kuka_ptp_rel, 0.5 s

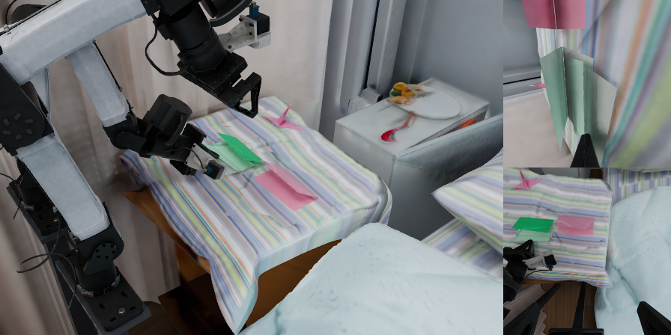R joints -13 76 97 -84 -7 -12, 270 -183 310, 46 1 -89, 1 -100 -1, 95. L joints -24 101 27 38 -18 77, 373 35 28, 83 -2 -56, -56 1 -83, 0. Camera -158 -761 716, 50 62 -61, 78 -63 0

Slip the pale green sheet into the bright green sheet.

L: PTP_REL {A1 1.01, A2 2.68, A3 2.42, A4 0.69, A5 1.01, A6 1.02}
